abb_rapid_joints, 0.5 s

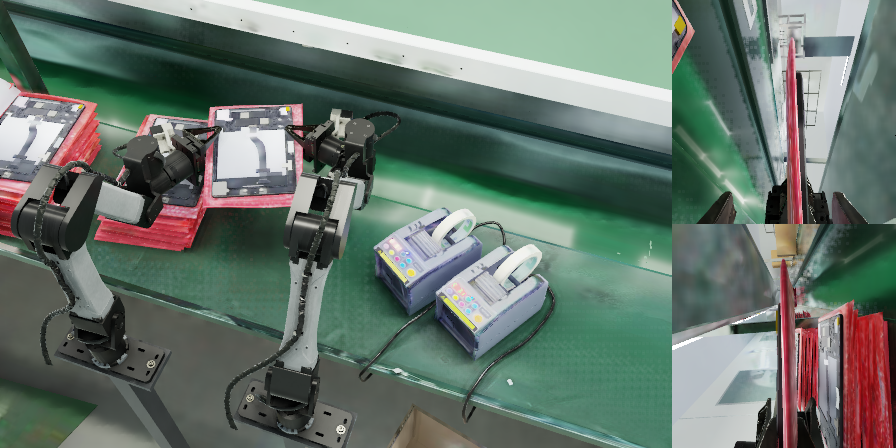R joints 4 129 80 46 -71 91, 508 8 177, 26 97 -2, -7 0 -100, 10. L joints 3 93 32 54 24 -85, 435 145 174, 93 -36 -11, 9 -7 99, 57. Camera -379 -421 1203, 55 21 -81, 33 -94 -1
T_ROB_R: MoveAbsJ [4.5,128.7,80.1,45.8,-70.7,91.3], vmax, fine, tool0;
T_ROB_R: g_MoveTo 9.7;
T_ROB_L: MoveAbsJ [3.2,93.1,32.4,53.6,24.1,-85.1], vmax, fine, tool0;
T_ROB_L: g_MoveTo 56.6;

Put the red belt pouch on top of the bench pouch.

T_ROB_R: MoveAbsJ [5.5,128.3,78.9,49.9,-65.6,92.1], vmax, fine, tool0;
T_ROB_R: g_MoveTo 0.0;
T_ROB_L: MoveAbsJ [3.7,93.5,33.6,55.2,22.5,-85.2], vmax, fine, tool0;
T_ROB_L: g_MoveTo 27.9;
